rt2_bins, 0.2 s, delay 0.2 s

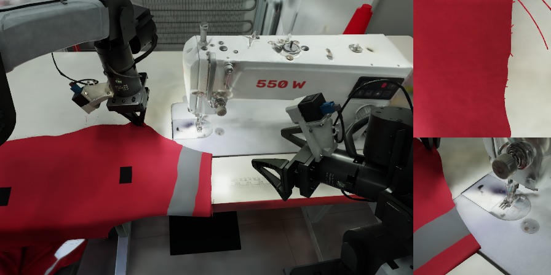R 201 -207 141, 72 58 -38, 62 -78 0, 92. L 376 25 57, -7 -14 -99, 98 -18 -4, 9. Camera -81 -14 530, 63 -16 -76, -18 -98 6

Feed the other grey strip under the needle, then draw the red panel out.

0 128 128 128 128 128 128 0 132 127 120 128 128 126 255
